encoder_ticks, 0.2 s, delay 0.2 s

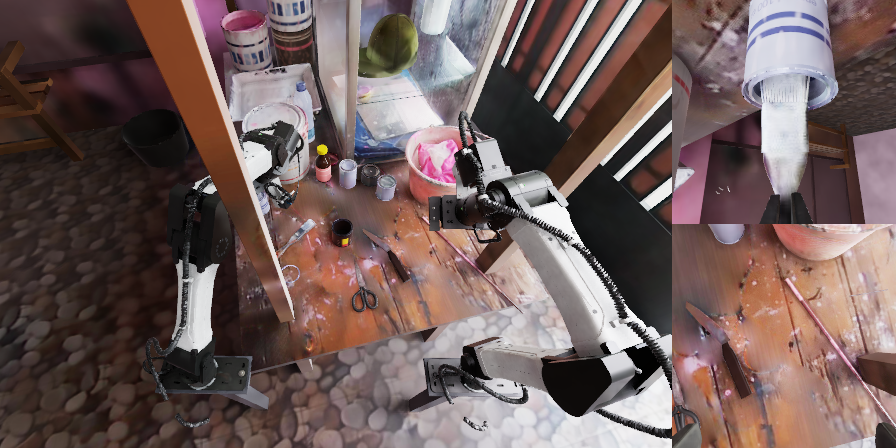R joints 17 72 80 -71 9 14, 278 -252 246, 47 -2 -88, 0 -100 2, 93. L joints -20 128 114 -64 -40 109, 486 247 129, 38 55 -74, -83 56 0, 6. Camera -129 -5 826, 56 1 -83, 1 -100 -1
2239,2867,2956,1242,2147,2211,93,1821,3502,3349,1320,1591,3283,6

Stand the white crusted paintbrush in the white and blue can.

2239,2867,2956,1242,2147,2211,94,1825,3506,3317,1358,1590,3289,1
